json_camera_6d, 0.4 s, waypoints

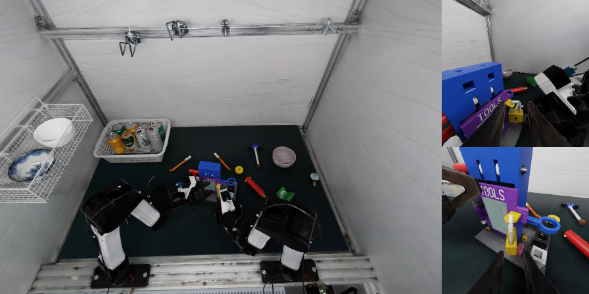R 4 221 877, -31 -53 79, 95 -26 20, 30. L -49 163 820, 94 -32 16, 35 73 -59, 33. Camera 879, -1 -65 -76
{"right": {"position": [0.004, 0.221, 0.877], "rotation": [-0.096, -0.807, -0.582, 0.946, -0.256, 0.200], "gripper": 0.030}, "left": {"position": [-0.049, 0.163, 0.820], "rotation": [-0.072, -0.603, -0.794, 0.345, 0.732, -0.587], "gripper": 0.033}}

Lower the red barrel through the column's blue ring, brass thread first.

{"right": {"position": [0.010, 0.235, 0.849], "rotation": [-0.085, -0.799, -0.595, 0.936, -0.268, 0.226], "gripper": 0.030}, "left": {"position": [-0.049, 0.163, 0.820], "rotation": [-0.070, -0.603, -0.795, 0.345, 0.733, -0.587], "gripper": 0.033}}
